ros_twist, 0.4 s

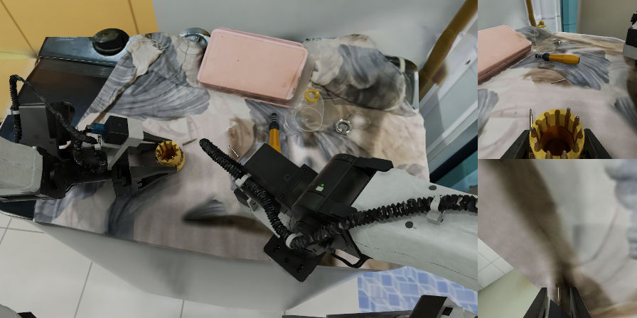R 137 -104 13, -1 0 -100, 73 -69 -1, 22. L 296 95 28, 17 -96 -21, -98 -18 1, 49. Camera 54 -1 546, 41 -4 -91, -5 -100 2

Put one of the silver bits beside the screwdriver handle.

right_twist: {linear: {x: 0.001, y: 0.001, z: -0.006}, angular: {x: 0.01, y: 0.00, z: 0.01}}
right_gripper: {position: 0.015}
left_twist: {linear: {x: 0.000, y: 0.000, z: 0.000}, angular: {x: 0.00, y: 0.00, z: 0.00}}
left_gripper: {position: 0.043}
